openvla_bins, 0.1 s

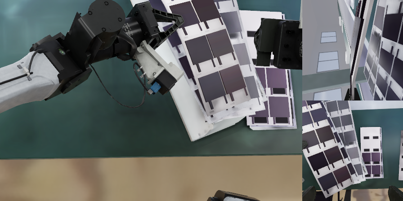R 210 -94 808, -16 -23 96, 98 3 18, 92. L 46 -140 928, 85 -30 44, -35 31 88, 3. Camera 1021, 17 -25 -95

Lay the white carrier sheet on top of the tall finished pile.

128 128 128 128 128 128 255 129 127 131 128 129 129 0
